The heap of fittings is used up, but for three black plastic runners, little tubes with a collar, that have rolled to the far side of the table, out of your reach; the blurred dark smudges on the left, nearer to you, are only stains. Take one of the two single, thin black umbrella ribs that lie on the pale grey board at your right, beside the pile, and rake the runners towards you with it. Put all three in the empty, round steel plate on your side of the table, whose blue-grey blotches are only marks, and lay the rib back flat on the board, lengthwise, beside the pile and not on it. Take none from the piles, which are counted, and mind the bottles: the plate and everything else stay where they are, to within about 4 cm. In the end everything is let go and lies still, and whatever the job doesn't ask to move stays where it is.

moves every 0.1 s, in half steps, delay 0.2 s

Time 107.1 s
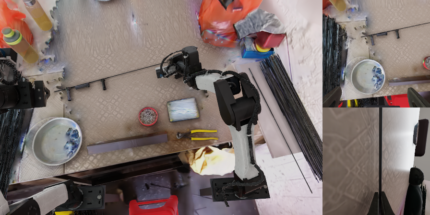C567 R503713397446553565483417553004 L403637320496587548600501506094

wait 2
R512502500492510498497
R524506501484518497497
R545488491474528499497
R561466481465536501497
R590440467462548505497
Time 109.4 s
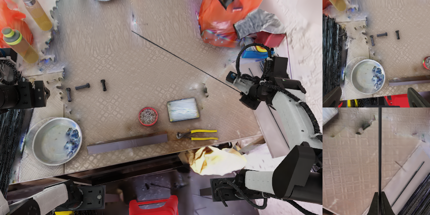C567 R574688340485591539558476578004 L403637320496587548600501506094

R566500372477520532497
R566504374482520529497
R567506377485522526497
R563516376490522518497
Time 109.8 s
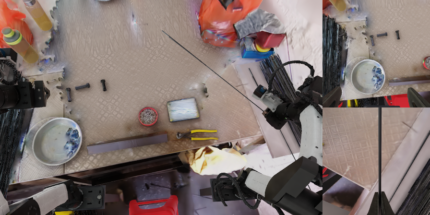C567 R592688320483593533573489568004 L403637320496587548600501506094

R559524377495520515497
R551536376500520510497
R548540379503518507497
R543544378503520505497
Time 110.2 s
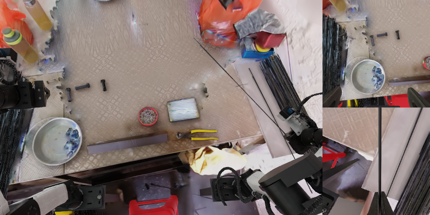C567 R608691299485594531584495554004 L403637320496587548600501506094

R545546378504522503497
R547552389503526505497
R549560398501526504497
R540560432499522504497
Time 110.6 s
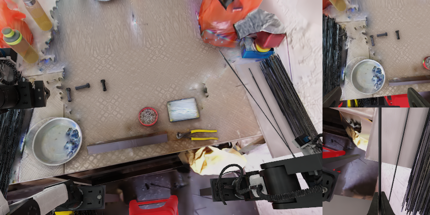C567 R616697277491594533592495539004 L403637320496587548600501506094

R529562459500520502497
R515560485499514504496
R509560494499512506497
R507556497499510506497
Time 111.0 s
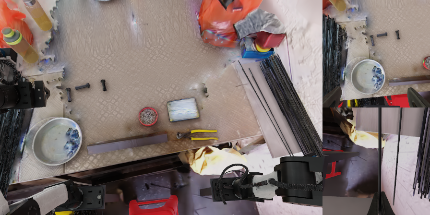C567 R621705266495594534596495529004 L403637320496587548600501506094

R502552498498510508496
R498544500498510510496
R496538501500510510496
R491530504500510512497
